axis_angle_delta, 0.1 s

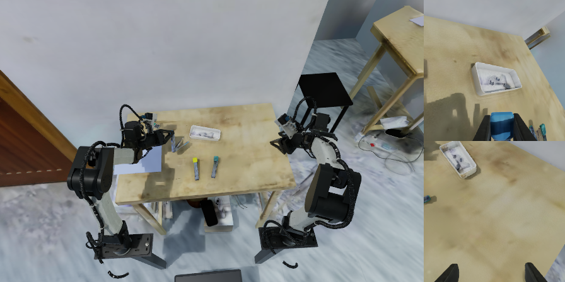R 357 -311 157, 55 55 -63, 70 -72 -2, 58. L 446 142 110, 57 -75 -34, -40 -62 68, 20. Camera -166 -30 959, 55 -1 -84, -5 -100 -2

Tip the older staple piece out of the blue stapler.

right rotation: -0.21 0.71 0.67 0.1; gripper: 5.8
left position: -0.7 0.2 2.5; rotation: 0.50 -0.85 0.14 19.1; gripper: 0.0
